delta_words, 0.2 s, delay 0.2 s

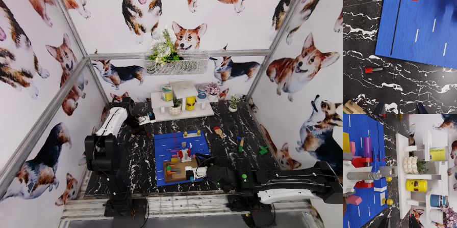R 116 661 313, -47 38 80, -1 -91 42, 18. L -168 705 494, 40 91 11, 30 -2 -95, 32. Camera 863, -1 75 66, 100 2 0

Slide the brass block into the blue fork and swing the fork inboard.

R right 0 open 1 L left 55 down 12 away 35 ccw 2 tipright 1 close 1
